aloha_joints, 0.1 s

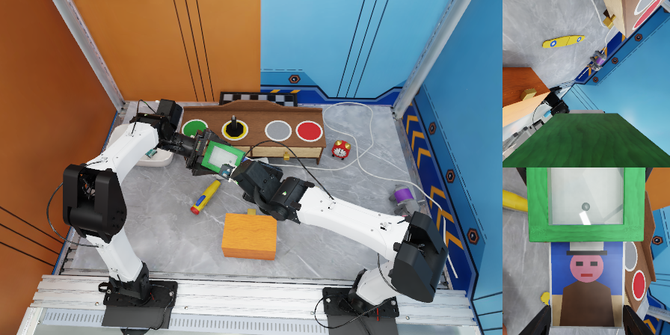R joints 57 87 70 -33 33 -26, 284 -18 204, 74 16 -65, 66 -37 66, 63. L joints -11 103 84 -55 63 -58, 338 90 209, -6 -89 -44, 65 -37 66, 85. Camera -134 -26 905, 54 4 -84, 4 -100 -2
[-0.190, 1.806, 1.465, -0.967, 1.099, -1.008, 0.90, 1.002, 1.520, 1.214, -0.581, 0.573, -0.449, 0.67]

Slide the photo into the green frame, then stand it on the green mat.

[-0.194, 1.798, 1.455, -0.955, 1.094, -1.021, 0.46, 1.008, 1.548, 1.245, -0.586, 0.579, -0.443, 0.23]
